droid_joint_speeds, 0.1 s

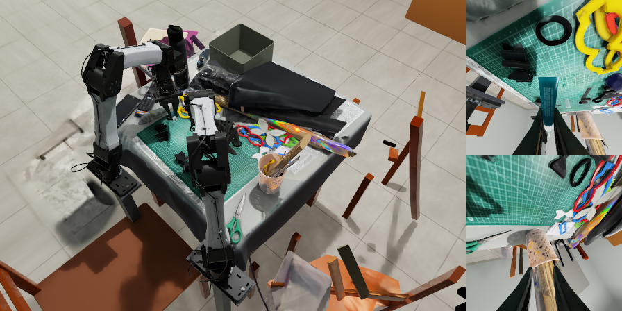R joints 49 111 95 -80 35 -48, 298 -60 148, 37 -44 -82, 93 23 30, 31. L joints 7 107 81 -77 19 -54, 295 245 91, -18 -34 -92, 90 -44 -1, 17. Camera -228 -502 1060, 44 38 -81, 66 -75 0

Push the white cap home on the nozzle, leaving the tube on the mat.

[-0.02, 0.10, 0.08, 0.42, -0.73, 0.88, 0.62, 0.00, 0.00, 0.00, 0.00, 0.00, 0.00, 0.85]
